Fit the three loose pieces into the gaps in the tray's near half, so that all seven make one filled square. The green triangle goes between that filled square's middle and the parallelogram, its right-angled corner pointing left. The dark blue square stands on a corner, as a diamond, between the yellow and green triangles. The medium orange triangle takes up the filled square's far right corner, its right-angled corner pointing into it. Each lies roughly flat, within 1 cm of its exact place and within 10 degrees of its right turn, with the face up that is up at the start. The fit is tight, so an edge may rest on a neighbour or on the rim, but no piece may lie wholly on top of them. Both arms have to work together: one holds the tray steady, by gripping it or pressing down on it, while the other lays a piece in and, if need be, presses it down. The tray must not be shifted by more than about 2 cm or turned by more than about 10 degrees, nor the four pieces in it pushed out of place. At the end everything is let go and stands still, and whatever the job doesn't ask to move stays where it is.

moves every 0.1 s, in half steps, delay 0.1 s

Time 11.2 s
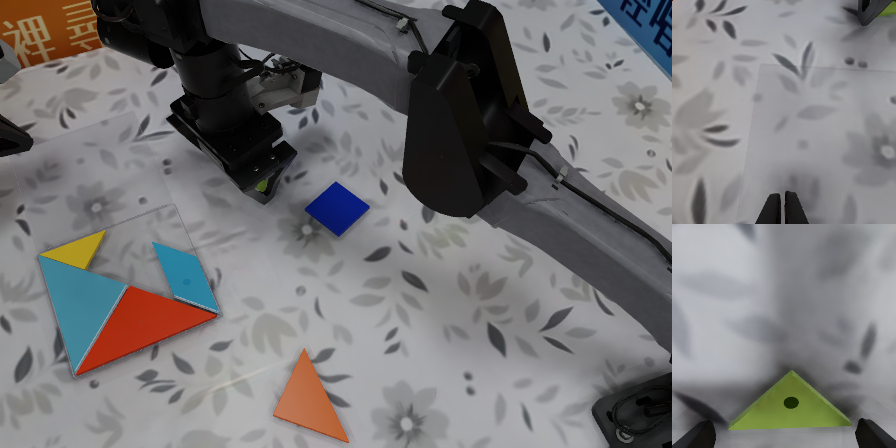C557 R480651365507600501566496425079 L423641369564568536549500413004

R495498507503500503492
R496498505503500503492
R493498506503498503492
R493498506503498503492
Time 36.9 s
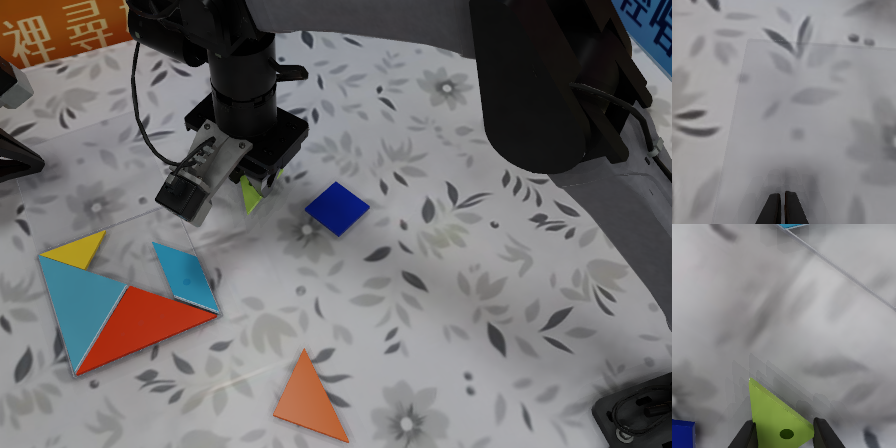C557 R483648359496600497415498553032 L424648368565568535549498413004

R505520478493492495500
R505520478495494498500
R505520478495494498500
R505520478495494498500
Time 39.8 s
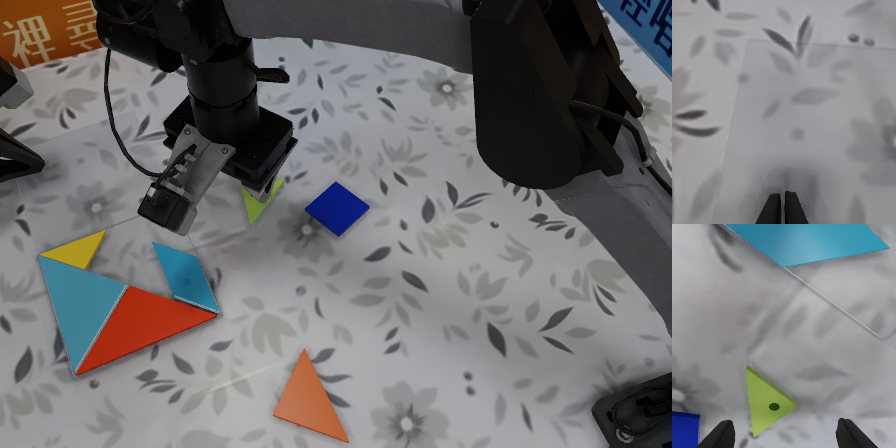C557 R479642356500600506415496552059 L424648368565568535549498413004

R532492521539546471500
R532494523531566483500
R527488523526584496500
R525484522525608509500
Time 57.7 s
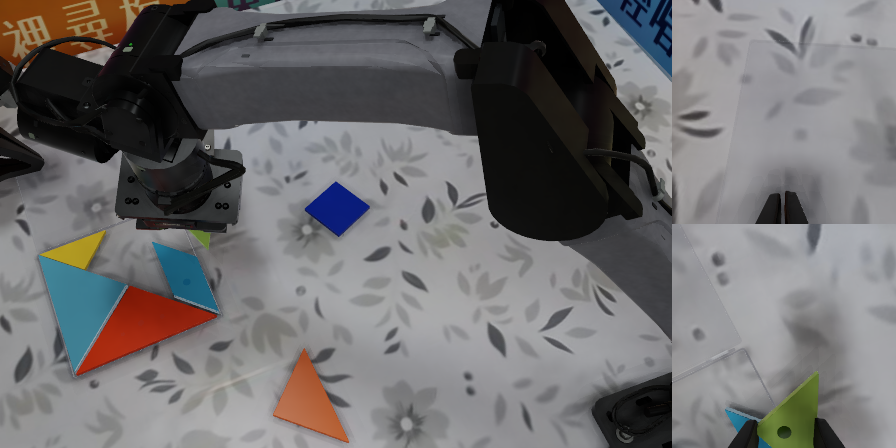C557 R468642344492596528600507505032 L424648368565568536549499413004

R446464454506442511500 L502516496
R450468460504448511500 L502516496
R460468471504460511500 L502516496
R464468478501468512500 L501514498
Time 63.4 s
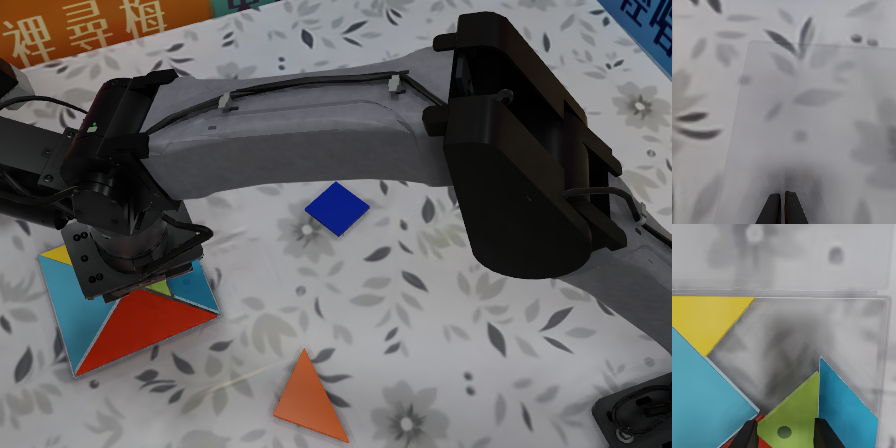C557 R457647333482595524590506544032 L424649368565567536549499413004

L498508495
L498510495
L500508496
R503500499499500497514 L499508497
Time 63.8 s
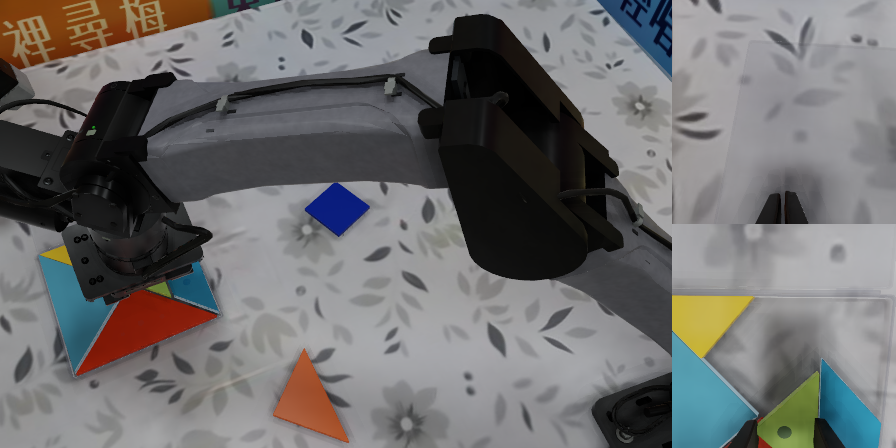C557 R458647333482595524590506544032 L424649368565567536549499413004

R503500499499500497514 L500510496
R502500501499500497509 L497508497
R504502500 L497508497
R507504499 L500508496
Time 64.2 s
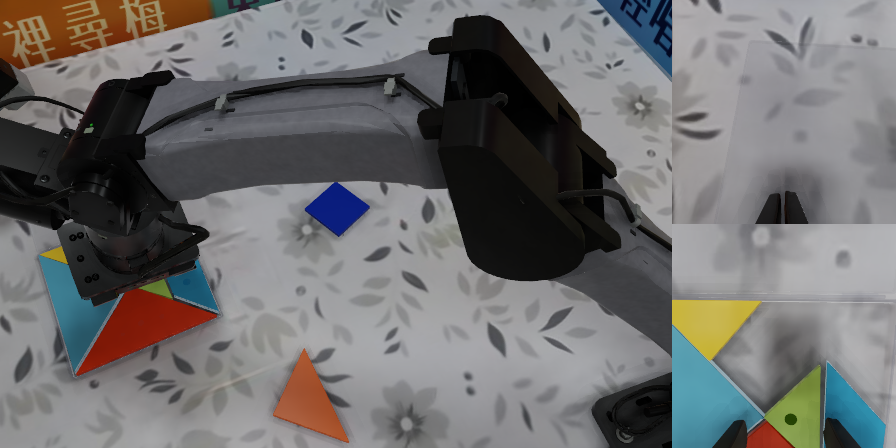C557 R456647334481595524590507544045 L424649368565567536549499413004

R509506500 L500508496
R509504500 L500510496
R509504500 L498510495
R509504500 L499508497
R509504500 L500508496
R509504500 L498508495
R509504500 L497508497
R507504499 L498508495
R504504500 L498508495
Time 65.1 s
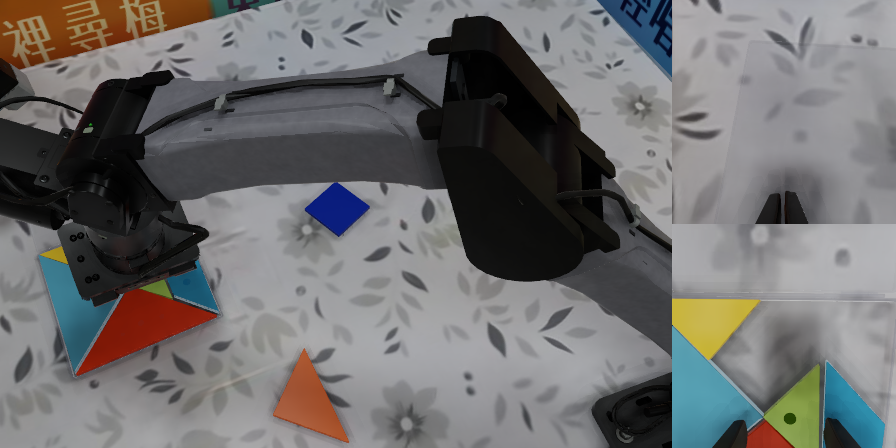C557 R457647333482595524590506544045 L424649368565567536549499413004

R504504500 L500508496
L500510496
L497508497
L498510495
R499480502500500504500 L498508495
R495462502503500508500 L498510495
R496424509503498517500 L500508496
R497386516507498525500 L498510495
R522366540510490526527 L498508495
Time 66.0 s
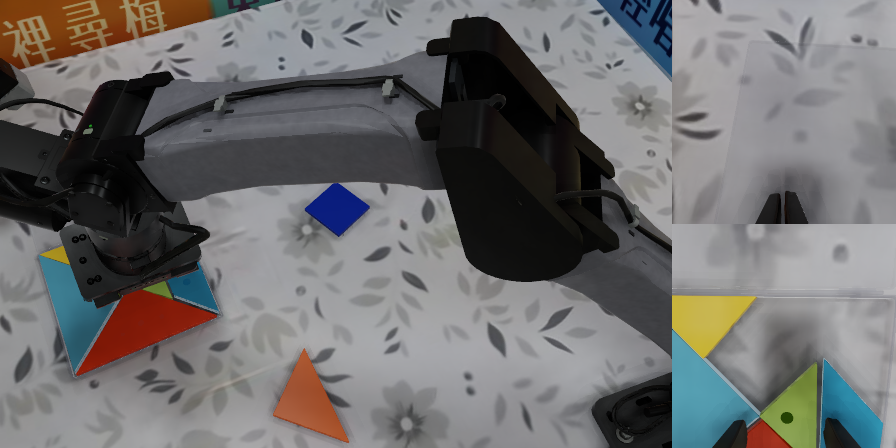C557 R458646333482595524589506544045 L424649368565567536549499413004

R543356561511484529527 L500510496
R558386576513482525514 L500508496
R558420581514482522500 L498508495
R553450569514480517500 L498510495
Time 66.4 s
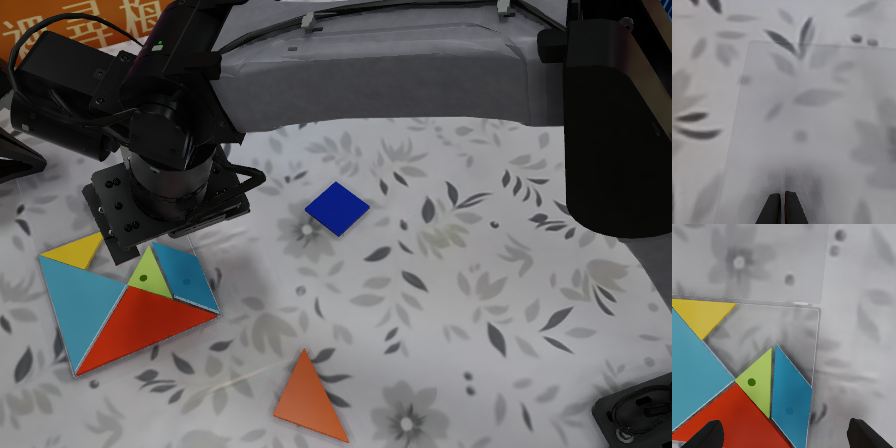C557 R469632342475593525586510550072 L424649368565567536549499413004

R551466553515476515500 L500508496
R553466548515476515500 L500510496
R553460548518476519500 L498508495
R553458548520478520500 L500508496
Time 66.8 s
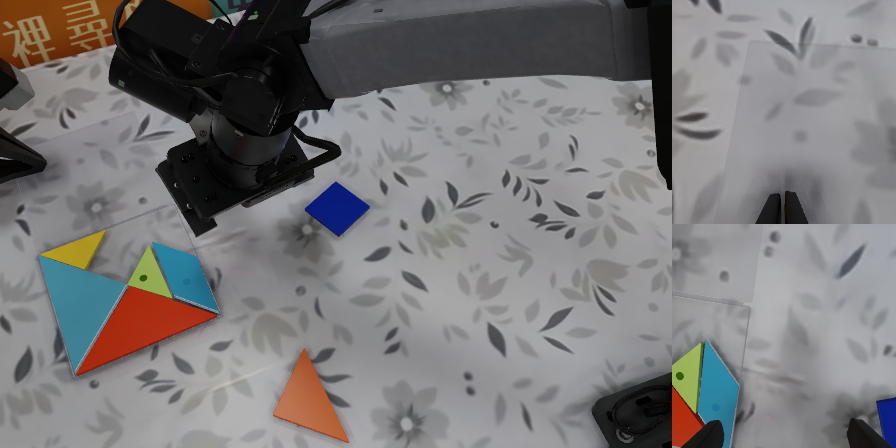C557 R482635348476594525581506558072 L424649368565567536549499413004

R554464541520478520500 L499508497
R554470537518478519500 L498508495
R551480533519478517500 L497508497
R544484530517480516500 L498508495
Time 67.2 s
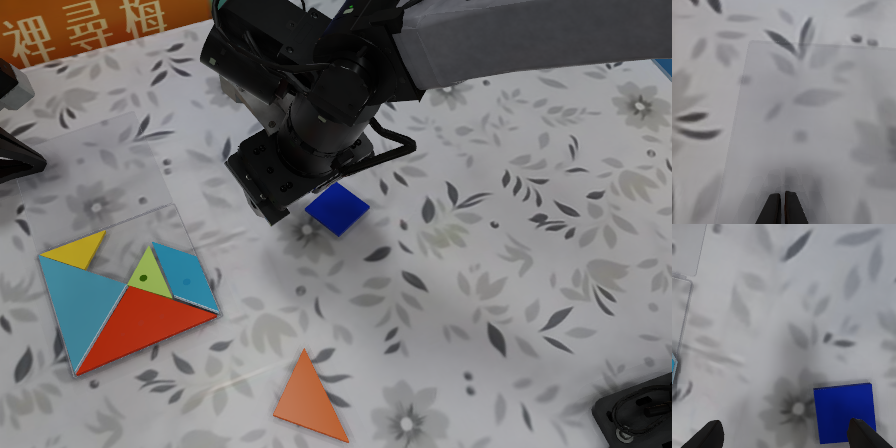C557 R496637352474593525576504565072 L424649368565567536549499413004

R533484525517482516500 L498508495
R513476521514486517500 L500510496
R501478518513490515500 L500508496
R497480516511492514500 L500508496
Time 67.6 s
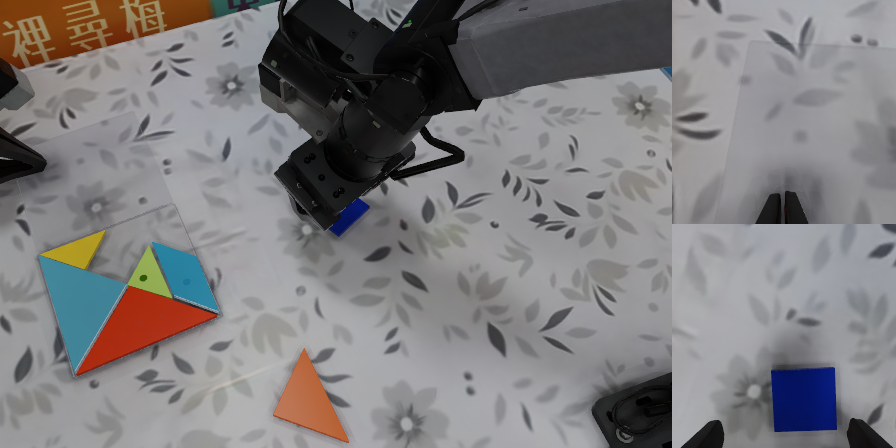C557 R502640353473593526571501570072 L424649368565567536549499413004

R500486515510494513500 L498508495
R502488514508496512500 L498508495
R498480514508498512500 L500510496
R494478515507498514500 L498508495
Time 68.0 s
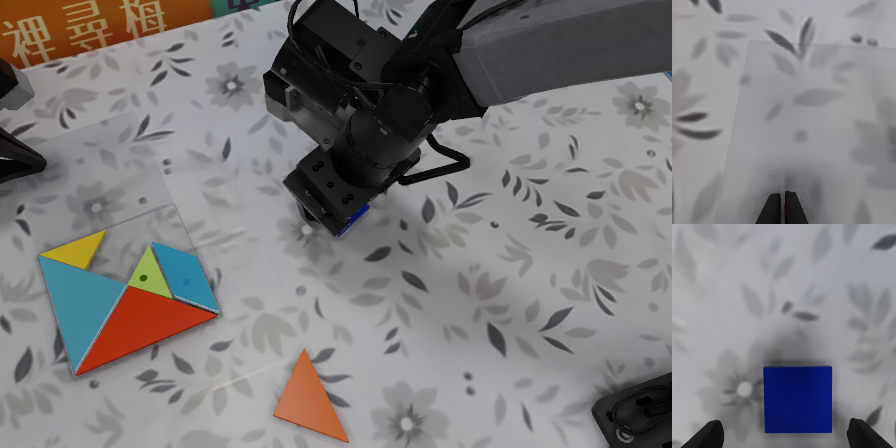C557 R504643353474593525569500572072 L424649368565567536549499413004

R492482514508498512500 L498508495
R494488513506500511500 L498508495
R494488513506500511500 L498510495
R495492511505500509500 L498508495
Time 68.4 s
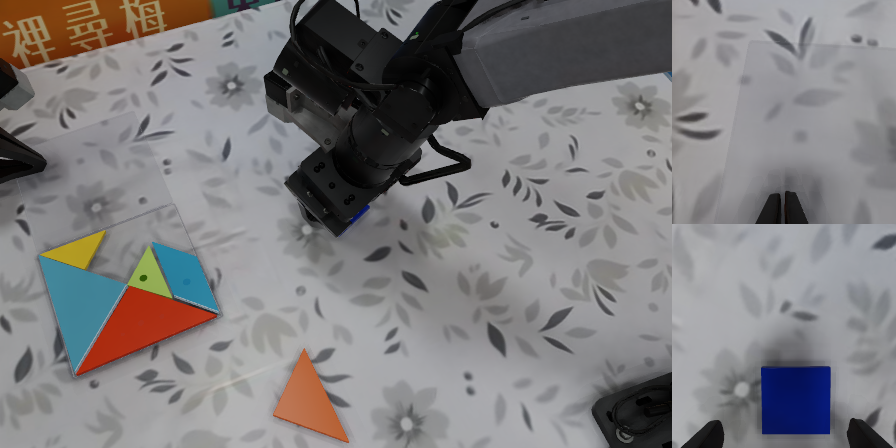C557 R504643353474593525569500573072 L424649368565567536549499413004

R494494513505500509500 L500508496
R494494513505500509500 L500508496
R494494513505500509500 L497508497
R493494510505500509500 L498510495
R495494511505502509500 L500508496
R493492510503502508500 L500510496
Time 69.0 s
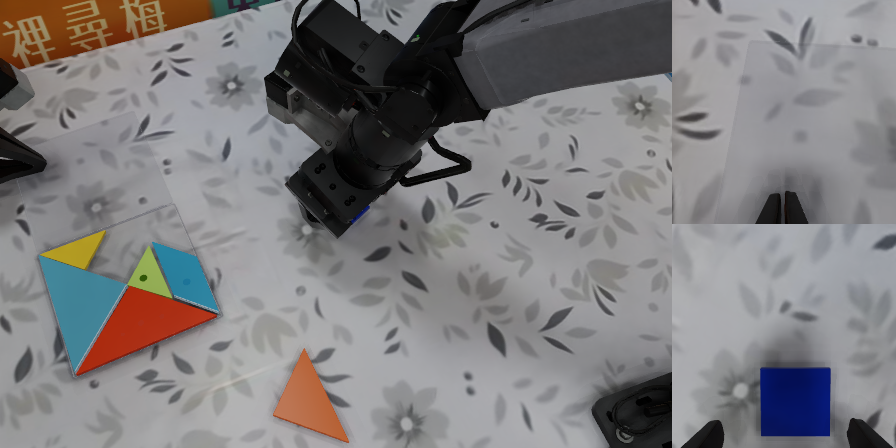C557 R504643353473593525569500573072 L424649368565567536549499413004

R493490510503500508500 L498510495
R493490510503500508500 L498508495
R493490510503500508500 L500508496
R494490508503502508500 L500510496
R494490508503502508500 L498510495
R494490508504502506500 L498508495
R494490508503502508500 L498508495
R494490508503500508500 L500510496
R494490508503500508500 L500510496
R494490508503502508500 L500508496
R494490508504502506500 L498510495
R494490508504502506500 L498508495
R494490508504502506500 L498508495
R493490506503500508500 L500510496
R493490506503500508500 L498508495
R493490506503500508500 L500508496
R493490506503500508500 L500508496
R495490507503500508500 L497508497
R495490507504502506500 L498510495
R495490507504502506500 L498508495
R497498507501502503500 L500508496
R499504508498502499500 L498510495
R501512507497502497500 L500510496
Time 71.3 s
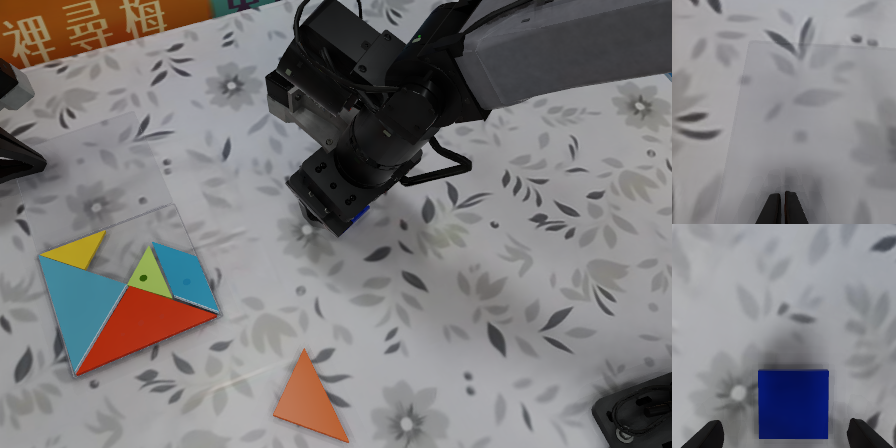C557 R504644353473593525569500573072 L424649368565566536549499413004

R503516508495502496500 L500508496
R502512510495502496500 L498508495
R500508509 L498510495
R499504508 L498508495
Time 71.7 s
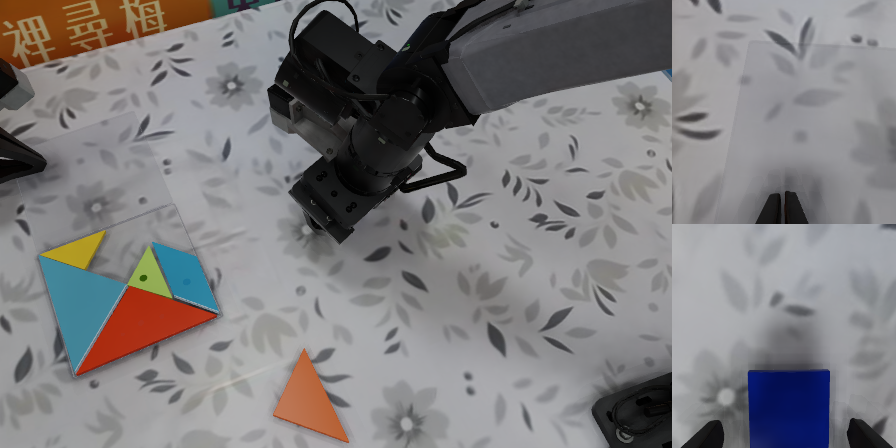C557 R506648354477595523569499572072 L424649368565566536549499413004

R497504507500500500500 L497508497
R496504509 L498508495
R496504509 L500508496
R494502508 L498510495
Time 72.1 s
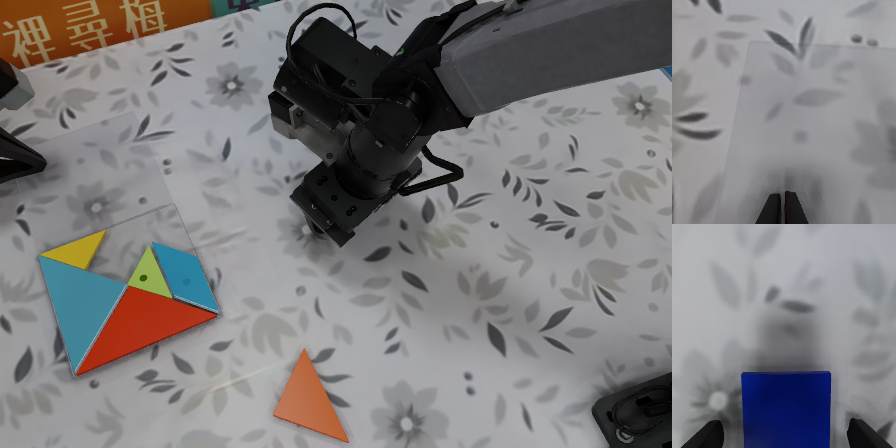C557 R506650353479595522569498572072 L424649368565566536549499413004

R493500510 L498510495
R491500509 L498510495
R491502509 L500508496
R491504509 L498508495
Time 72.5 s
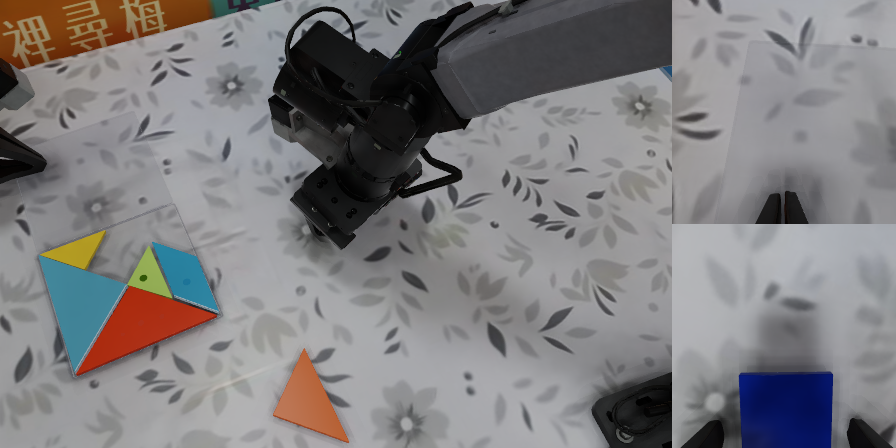C557 R506650353479595522569498572072 L424649368565566536549499413004

R491506509 L498510495
R494508508 L498508495
R495510507 L500508496
R497510507 L500508496
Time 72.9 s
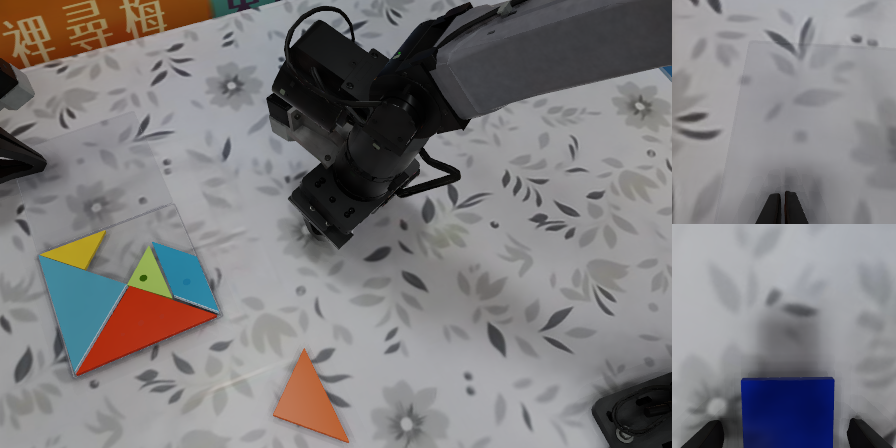C557 R505650354478595522569499572072 L424649368565566536549499413004

R499510506 L498508495
R500510504 L498508495
R500510504 L498508495
R500510504 L498508495
R502510505 L498508495
R500510504 L498508495
R500510504 L498508495
R500510504 L498508495
R502510505 L498508495
R500510504 L498510495
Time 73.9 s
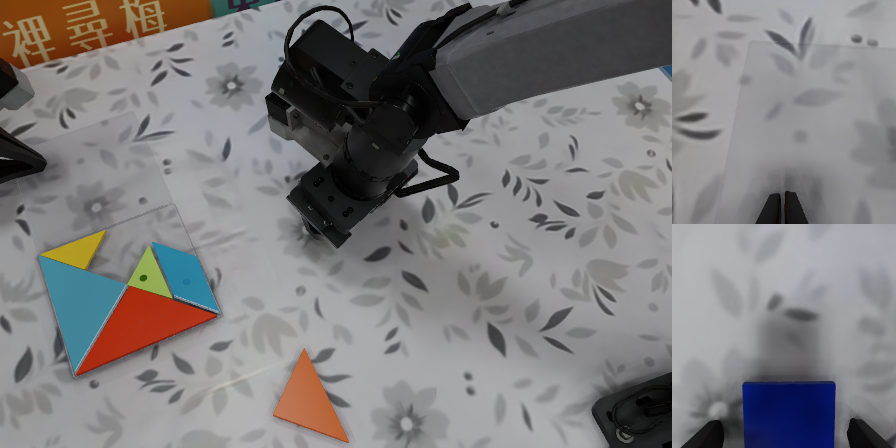C557 R505650354477595523569499572072 L424649368565566536549499413004

R503510503 L498508495
R504510502 L498508495
R504510502 L498508495
R504510502500500500495 L498510495
R506510501498500499495 L498508495
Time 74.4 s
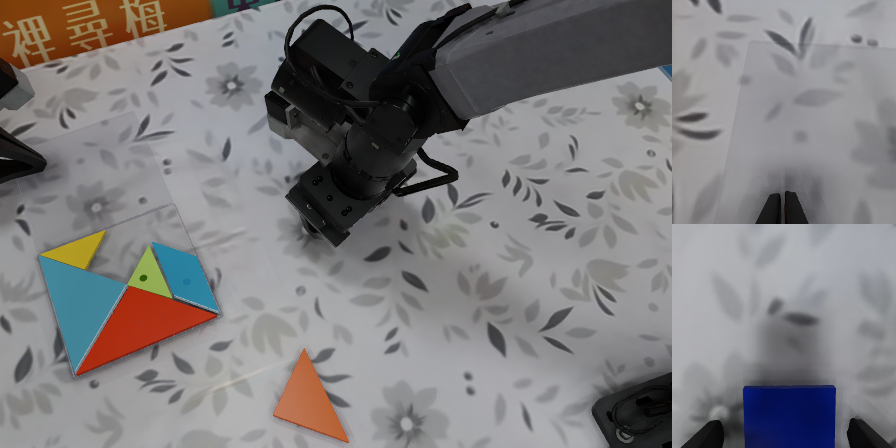C557 R504651354477595523569500572070 L424649368565566536549499413004

R505510502500502500492 L498508495
R506510501498502499492 L498510495
R506510501499502497492 L498510495
R509510500499502497492 L498508495
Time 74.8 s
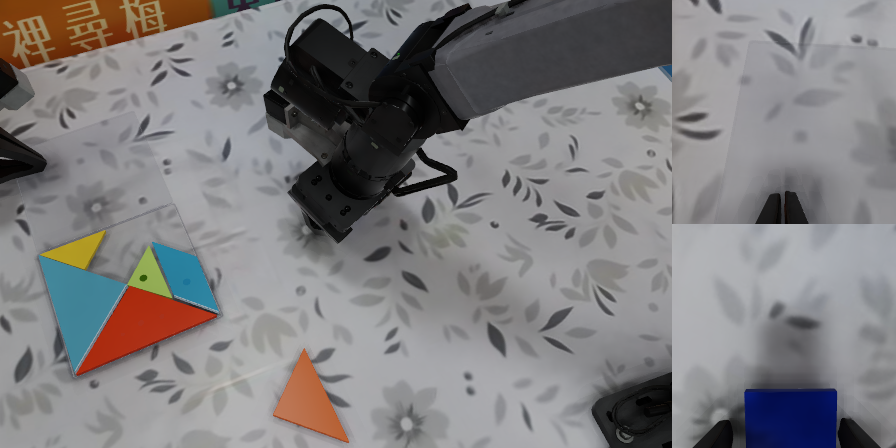C557 R504651354476594523569500572059 L424649368565566536549499413004

R509510500499502497492 L498508495
R509510500499502497492 L498510495
R509510500499502497492 L498508495
R510510498499502497492 L497508497
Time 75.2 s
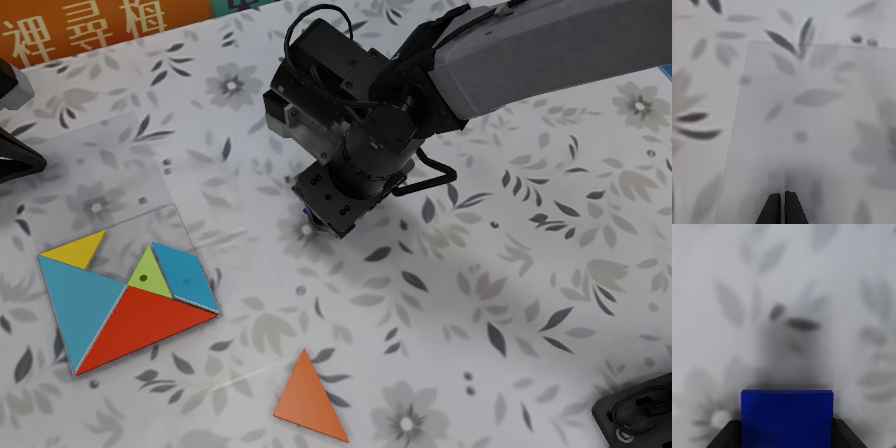C557 R504651355476594523569500572048 L424649368565566536549499413004

R510510498499500497492 L498508495
R510510498499500497492 L498510495
R510510498499500497495 L498510495
R510510498499502497506 L498508495
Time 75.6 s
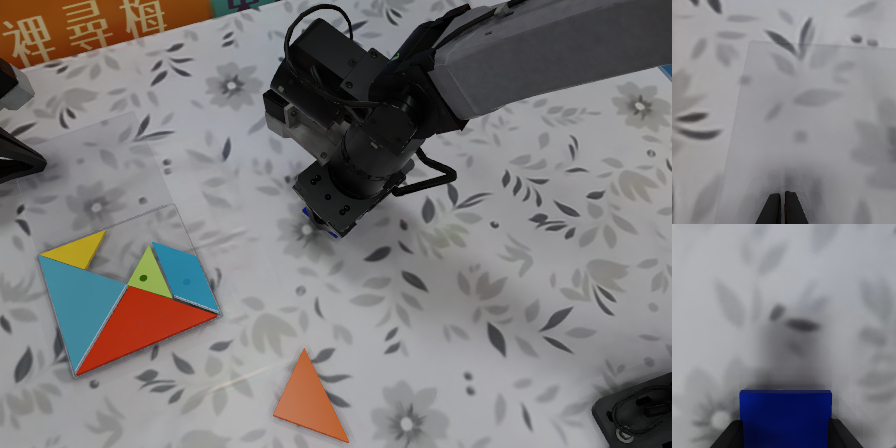C557 R504651355476594523569500572047 L424649368565566536549499413004

R506490501501502503500 L498508495
R500472504504500506500 L498508495
R483436508509498515500 L500508496
R468402512514496524500 L498508495
R442390512515492524500 L498508495
R417386509515488524500 L497508497
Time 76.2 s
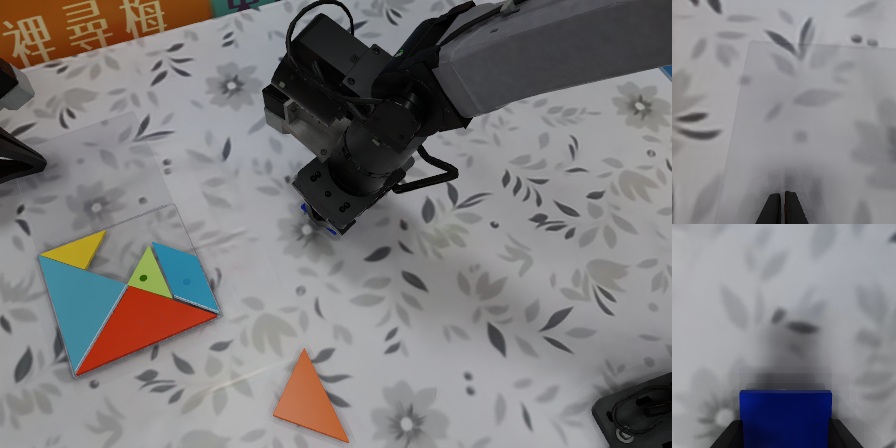C557 R502646355472593525569501573047 L424649368565566536549499413004

R407396507513484521500 L498508495
R401422491508480512500 L500508496
R405454482503478503500 L498510495
R410476476501478498500 L498508495
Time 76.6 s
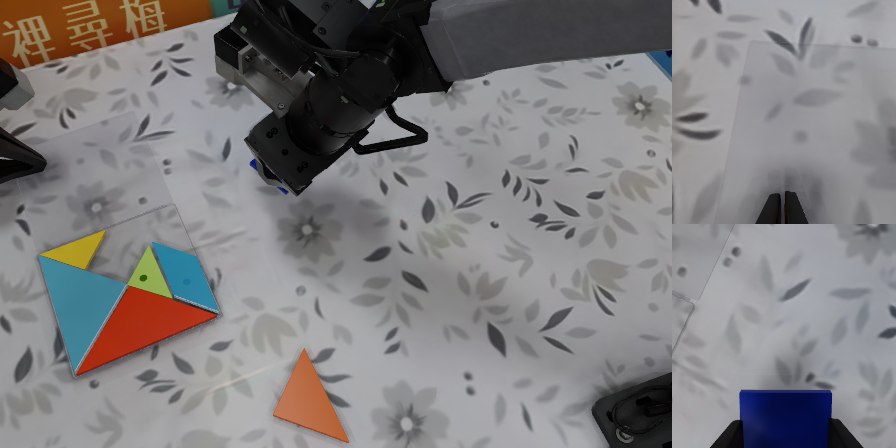C557 R487635358462588529563502577047 L424649368565566536549499413004

R413482468499476497500 L498508495
R410476467501476498500 L498508495
R406474465500476500500 L498508495
R407478459500476500500 L498510495
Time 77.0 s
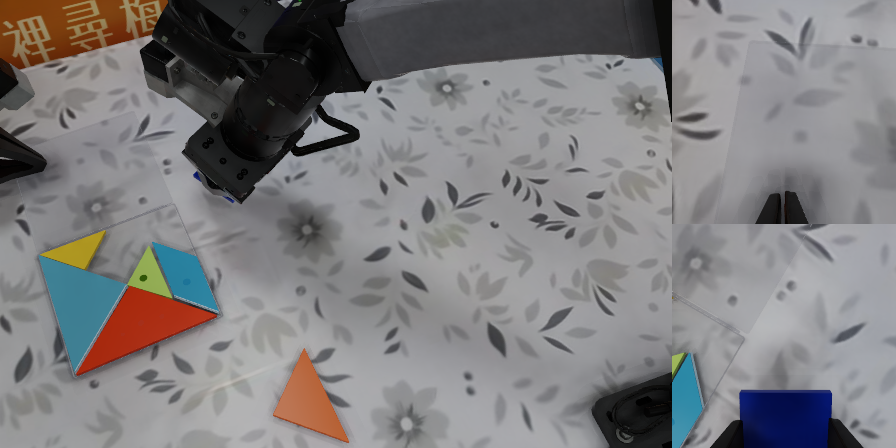C557 R473635355462589525555500584047 L424649368565566536549499413004

R414484453500476500500 L498510495
R417488450499476497500 L498508495
R421492446499476497500 L498508495
R429494447499476497500 L498510495
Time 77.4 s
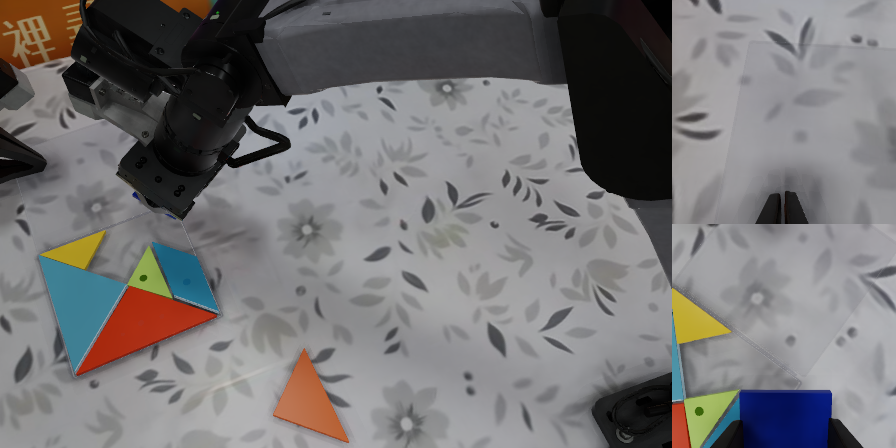C557 R459636350460589520545500589047 L424649368565566536549499413004

R441496450499478497500 L498508495
R462492461498484499500 L498508495
R471494467498488499500 L498508495
R476494470498490499500 L500508496
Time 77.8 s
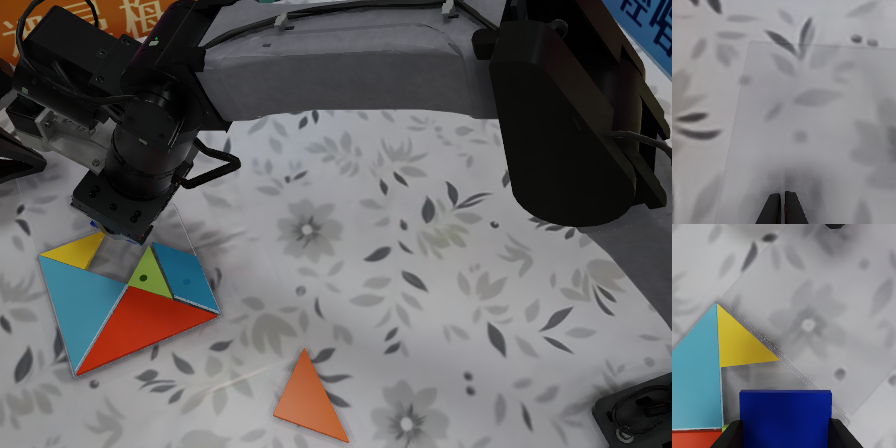C557 R453639345461591517538499592047 L424649368565566536549499413004

R471494472500490500500 L498508495
R473494468500490500500 L498508495
R479490473499492502500 L498510495
R484490477499492502500 L498508495
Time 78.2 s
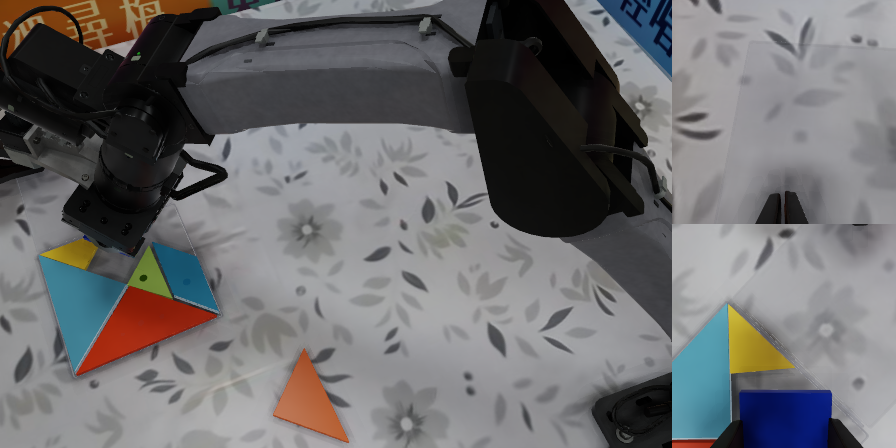C557 R451642343462591516536499593047 L424649368565566536549499413004

R486490483499494502500 L498508495
R486496483498494499500 L500508496
R486494483 L498508495
R488492484 L498510495
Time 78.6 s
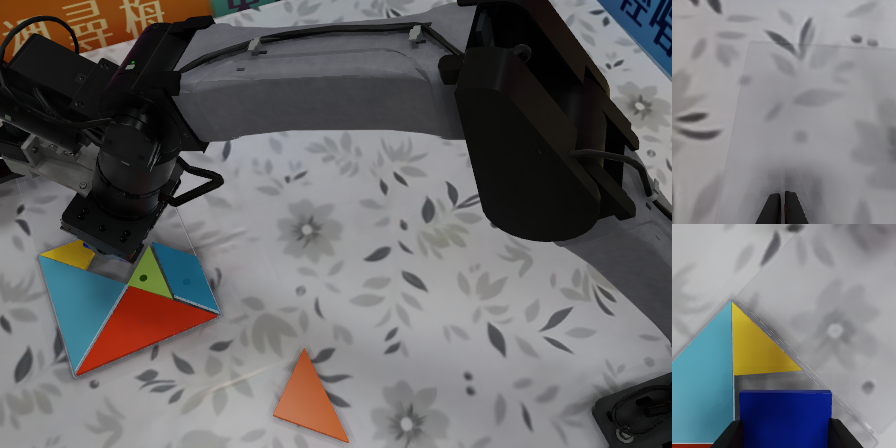C557 R450644342463592515535499594047 L424649368565566536549499413004

R490490483 L498508495
R488486484 L498508495
R488486484 L498508495
R488486484 L498510495
R488486484 L498508495
R488486484 L498508495
R489486484 L498508495
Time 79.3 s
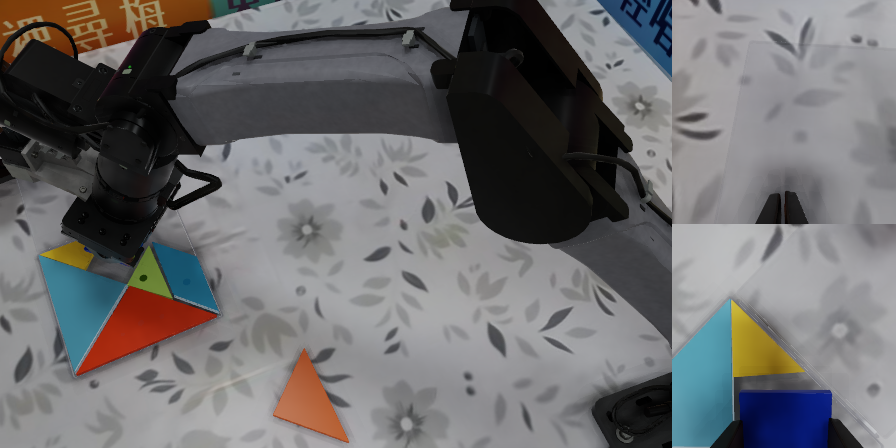C557 R450644341464592514534499594047 L424649368565566536549499413004

R491486490 L498510495
R495490496 L498508495
R497490501 L498508495
R497490503 L500508496
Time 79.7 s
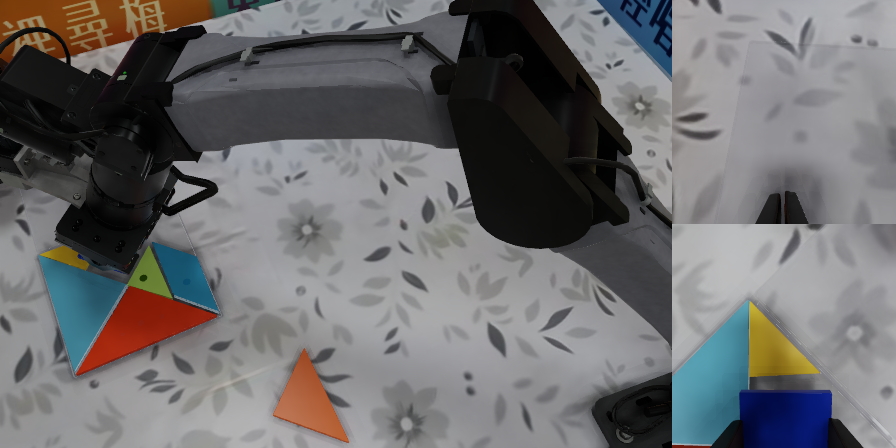C557 R449644340463592513533500594047 L424649368565566536549499413004

R497490503 L498510495
R497490503 L498508495
R497490503 L498510495
R499492502 L498508495
R499494502 L498508495
L498508495
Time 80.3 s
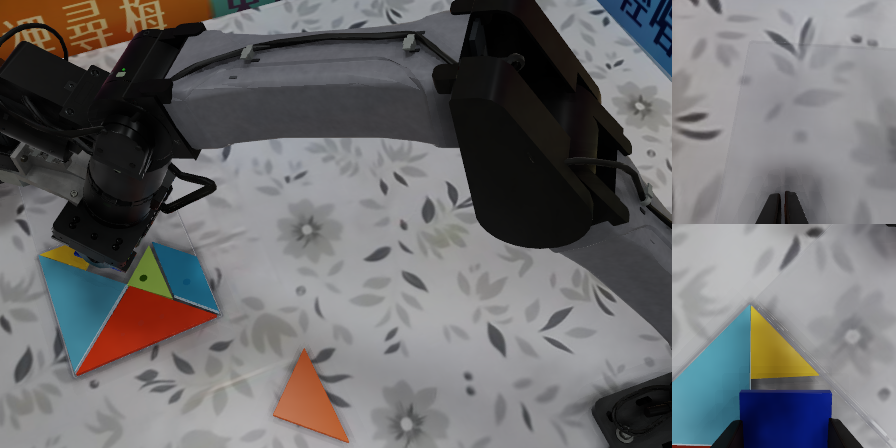C557 R449643340462592514533500594047 L424649368565566536549499413004

L498508495
L498508495
L498508495
L500508496
L500508496
L499508497
L499508497
R499496502 L497508497
L500508496
R499504502501500498500 L500508496
R499512502499500497500 L500508496
R499520502498498495500 L499508497
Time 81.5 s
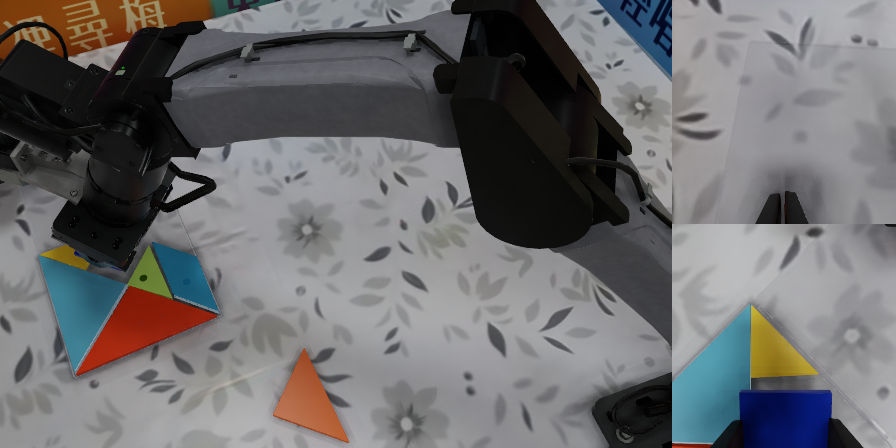C557 R449642340462592514533500594047 L424649368565566536549499413004

R502528501499498493500 L497508497
R504526500499498493500 L499508497
R506522501 L500508496
R504518502 L499508497
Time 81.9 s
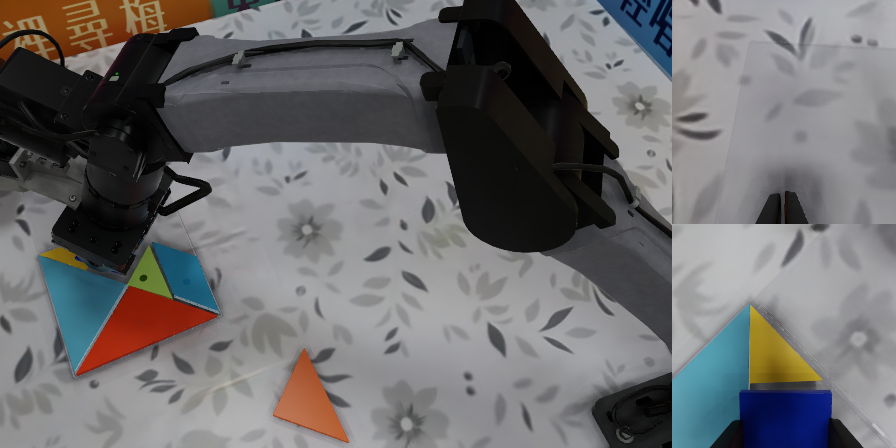C557 R449645340464593513532499595047 L424649368565566536549499413004

R502516501499498497500 L497508497
R502520501 L497508497
R502520501 L499508497
R501518503 L498508495
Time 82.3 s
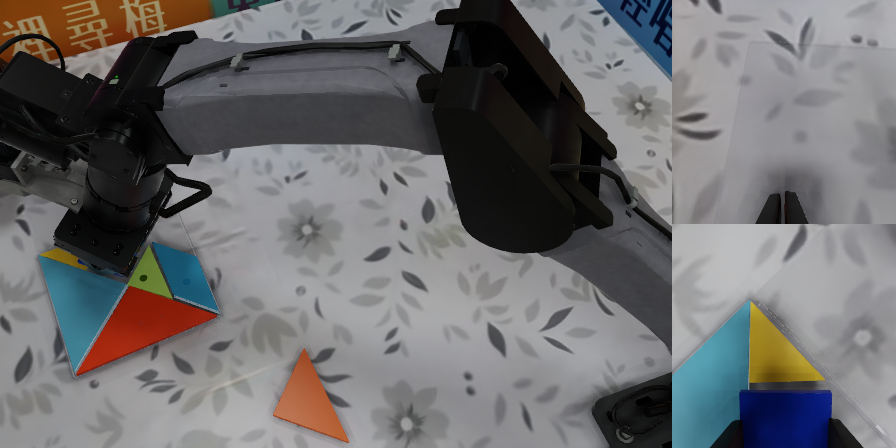C557 R449646340465593512531499595047 L424649368565566536549499413004

R501514503 L500508496
R501514503 L499508497
R501512503 L497508497
R501514503 L500508496
R501512503 L499508497
R501512503 L498508495
R501512503 L499508497
R501514503 L497508497
R501514503 L499508497
R501512503 L497508497
R501512503 L498508495
R501510503 L500508496
R501510503 L500508496
R501512503 L500508496
R501512503 L497508497
R501512503 L497508497
R501510503 L499508497
R501512503 L499508497
R501510503 L498508495
R501510503 L498508495
R501510503 L499508497
R501510503 L499508497
R501510503 L497508497
R499510502 L497508497
R499508502 L498508495
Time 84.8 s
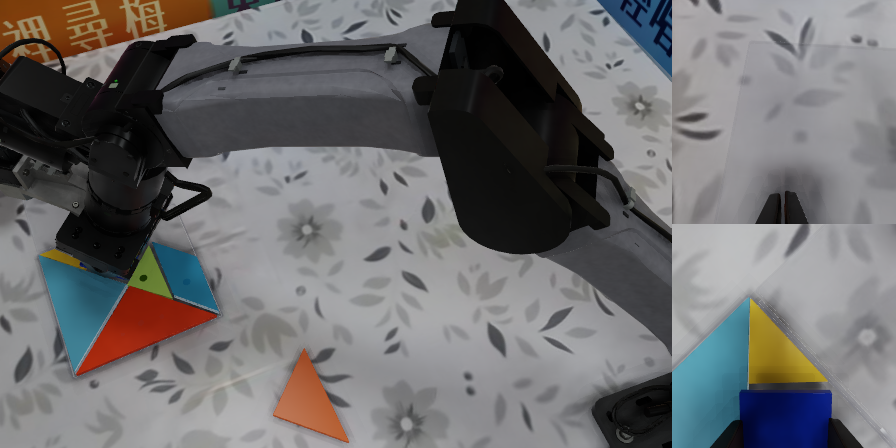C557 R449647340465593512531499595047 L424649368565566536549499413004

R500506500 L497508497
L498508495
L500508496
L498508495
R498502504 L497508497
R499500506 L500508496
